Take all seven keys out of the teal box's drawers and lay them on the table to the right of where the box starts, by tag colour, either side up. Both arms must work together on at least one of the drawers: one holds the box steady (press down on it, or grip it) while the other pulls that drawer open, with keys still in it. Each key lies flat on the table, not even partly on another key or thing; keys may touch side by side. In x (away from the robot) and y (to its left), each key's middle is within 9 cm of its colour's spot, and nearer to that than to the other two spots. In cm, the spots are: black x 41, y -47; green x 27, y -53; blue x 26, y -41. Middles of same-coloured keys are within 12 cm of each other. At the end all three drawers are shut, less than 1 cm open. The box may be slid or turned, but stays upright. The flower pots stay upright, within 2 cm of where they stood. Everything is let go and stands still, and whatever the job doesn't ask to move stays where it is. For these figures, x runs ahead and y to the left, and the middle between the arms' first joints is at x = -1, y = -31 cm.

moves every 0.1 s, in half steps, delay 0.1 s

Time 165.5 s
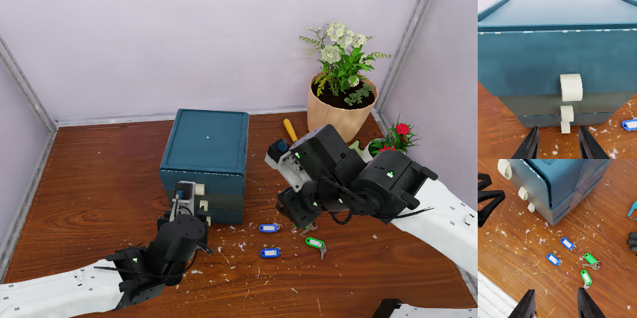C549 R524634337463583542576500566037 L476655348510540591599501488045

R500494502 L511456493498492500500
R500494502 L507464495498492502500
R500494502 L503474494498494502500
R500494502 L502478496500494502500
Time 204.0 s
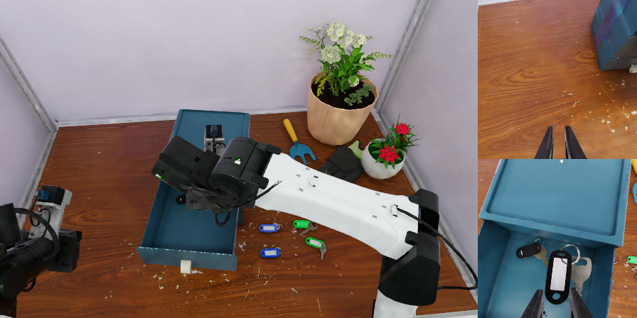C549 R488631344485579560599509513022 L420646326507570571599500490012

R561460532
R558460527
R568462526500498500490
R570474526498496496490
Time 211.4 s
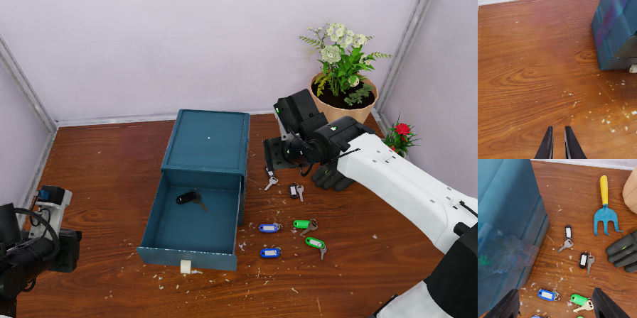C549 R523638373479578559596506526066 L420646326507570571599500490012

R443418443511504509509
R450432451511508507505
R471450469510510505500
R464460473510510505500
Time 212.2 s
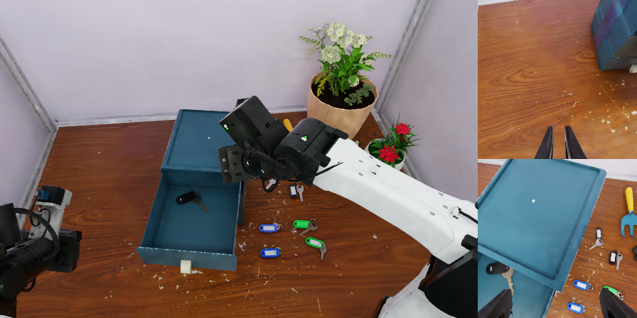C549 R501627358473574562594508532077 L420646326507570571599500490012

R450476479512510505500
R436482474512510505500
R448482475512506505500
R456490480510508503500
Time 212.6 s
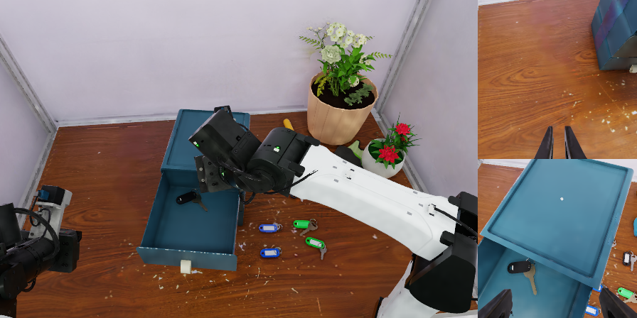C549 R491628354472572563594508532077 L420646326507570571599500490012

R455496484512510503500
R439502482512510503500
R453500484510508503500
R459508492510510503500
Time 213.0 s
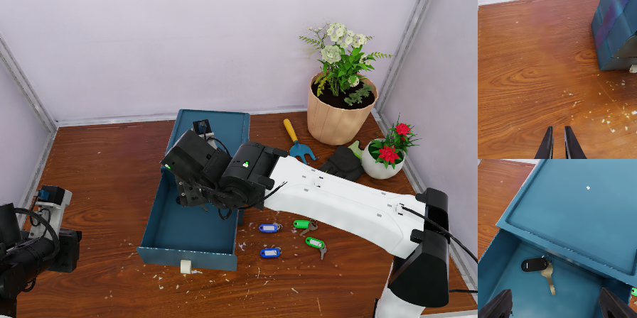C549 R482633350474572564594505532077 L420646326507570571599500490012

R468508501510510503500
R464510503510510503500
R466508499510508503500
R476502502510508503500
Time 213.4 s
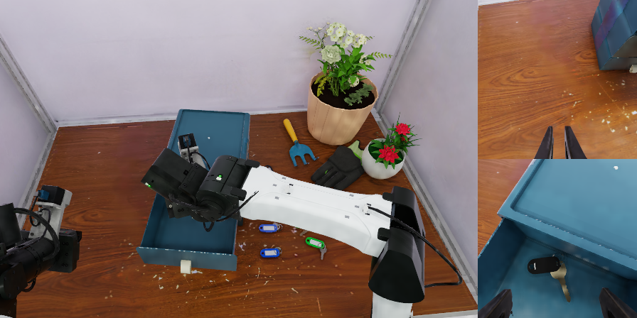C549 R477640349478574564595501531077 L420646326507570571599500490012

R485496507510510505500
R489492509510510505500
R491492509508508505500
R491492507508508505500
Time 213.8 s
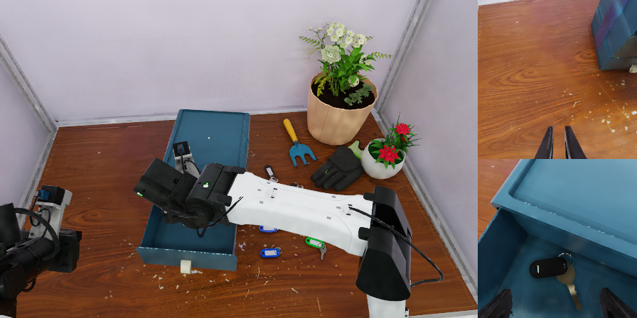C549 R475645349481574565596499529077 L420646326507570571599500490012

R491490507508506505500
R493492507508506505500
R493494507508506503500
R495492508508506503500
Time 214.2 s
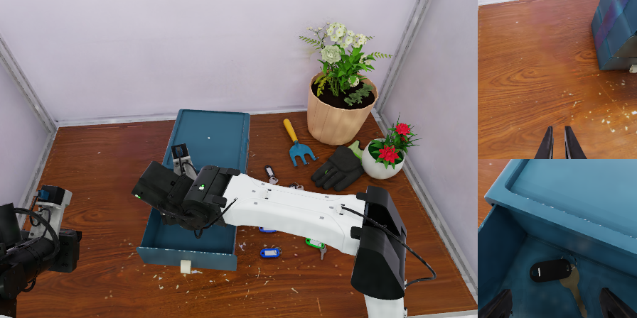C549 R474647349481574564596499528077 L420646326507570571599500490012

R499490506508506503500
R499486506508506503500
R501482506508506503500
R502484504508506503500
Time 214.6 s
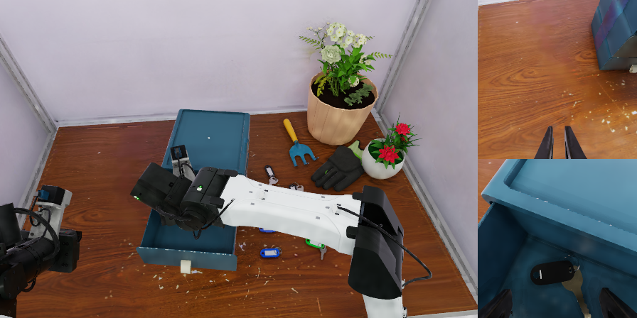C549 R473648349482574564596499528077 L420646326507570571599500490012

R502482504508506503500
R502482504508506503500
R502484504508506503500
R502484504508506503500
R502482504508506503500
R502484504508506503500
R502484504508506501500
R502484504508506501500
R502482504508506501500
R502480504508504503500
R502478504508504503500
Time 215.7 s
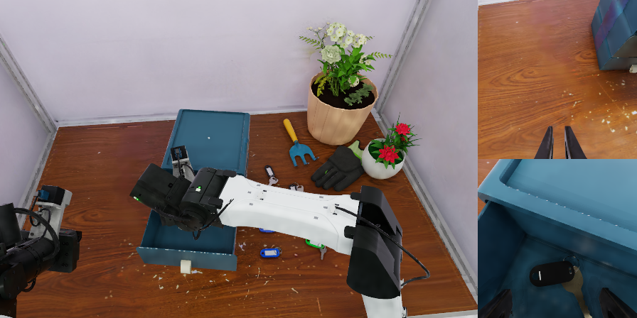C549 R473649350482574565596499527077 L420646326507570571599500490012

R502478504508504503500
R502478504508504503500
R502478504508504503500
R502478504508504503500
R502478502508504503500
R500480502506504505500
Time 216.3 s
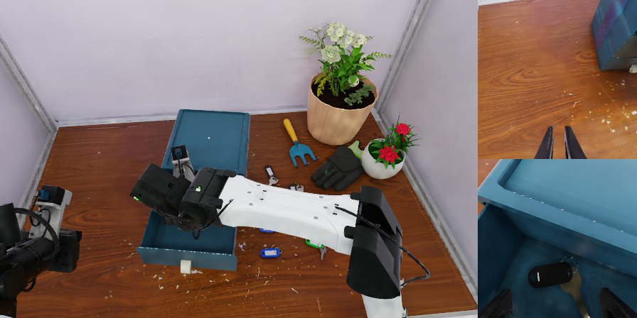C549 R474648350483574565596498527077 L420646326507570571599500490012

R498482498
R496484498
R496484498
R496484498
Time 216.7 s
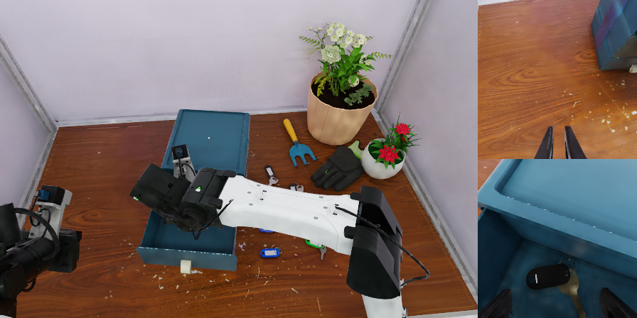C549 R474648351484573567597498525077 L420646326507570571599500490012

R496486498
R496486496
R498488496
R498488498
R498488498
R498488498
R498488498
R498488498
R500490498
